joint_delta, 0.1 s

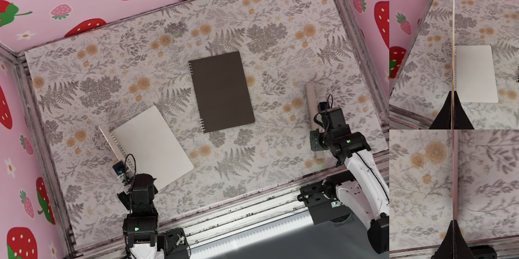R joints 0 58 34 -55 1 11, 176 -311 59, 20 -2 -98, -20 -98 -2, 1. L joints -15 50 45 -52 -18 -24, 230 298 161, 57 16 -80, 24 -97 -2, 4. Camera 178 118 1422, 11 -4 -99, -31 -95 0

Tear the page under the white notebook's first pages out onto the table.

R564513479533521556499 L413556546419479352496
